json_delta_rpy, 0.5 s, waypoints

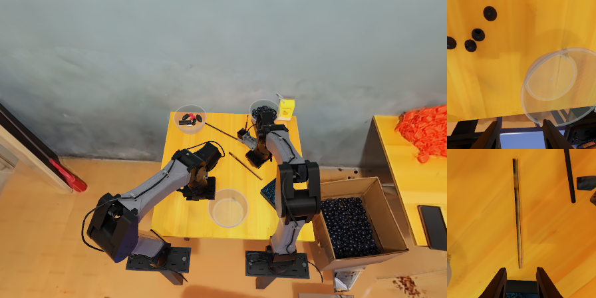R 355 -126 91, 18 15 -97, 71 -71 2, 34. L 184 53 121, 2 -14 -99, 1 -99 14, 46. Camera -187 -27 1000, 54 2 -84, 5 -100 0

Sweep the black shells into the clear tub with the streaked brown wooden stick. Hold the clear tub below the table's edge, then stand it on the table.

{"right": {"position": {"x": -0.2, "y": 9.8, "z": -27.5}, "rotation": {"roll": 1.4, "pitch": 0.8, "yaw": 2.3}, "grip": 0.36}, "left": {"position": {"x": -6.2, "y": -6.0, "z": -25.6}, "rotation": {"roll": -0.3, "pitch": 1.7, "yaw": 0.4}, "grip": 0.45}}
